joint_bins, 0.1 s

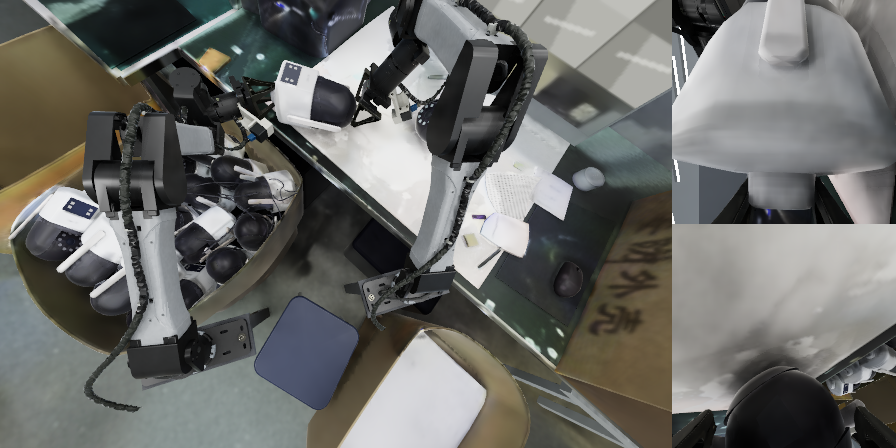R joints -10 134 117 -76 -28 106, 451 -233 72, 4 46 -89, -89 42 18, 93. L joints -11 154 98 58 68 87, 538 -37 65, 19 -98 1, -3 -2 -100, 40. Camera 56 -6 558, 23 -18 -96, -26 -96 12

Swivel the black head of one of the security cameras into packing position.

128 128 126 130 126 129 255 128 128 128 128 128 128 68
